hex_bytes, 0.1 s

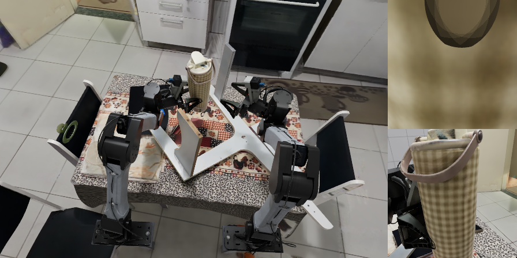R 144 635 536, -86 -3 51, 51 2 86, 92. L 31 697 586, 96 -6 28, 28 -3 -96, 76. Camera 891, 2 86 51, 100 -2 0

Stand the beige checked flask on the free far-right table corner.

83F81287C8298727C30008007FD7FC8008008009B9
